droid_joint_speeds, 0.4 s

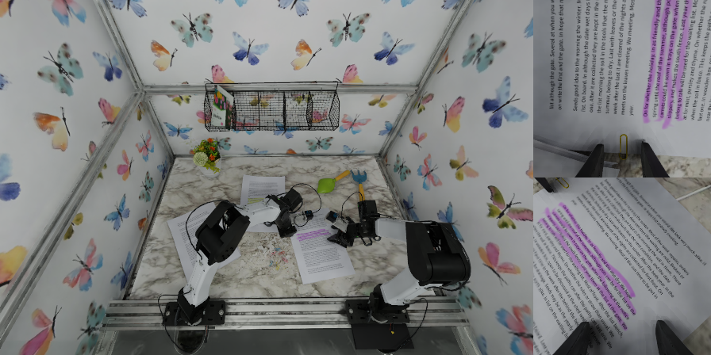R joints -1 94 36 -14 -33 -58, 283 -214 15, 28 55 -78, 89 -45 0, 59. L joints -46 122 83 -37 10 29, 294 -32 15, 6 -29 -95, -97 -24 1, 33. Camera -123 67 890, 63 -1 -78, -1 -100 0

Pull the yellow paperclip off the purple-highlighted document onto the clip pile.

[0.00, 0.00, 0.00, 0.00, 0.00, 0.00, 0.37, 0.00, 0.00, 0.00, 0.00, 0.00, -0.01, 0.66]
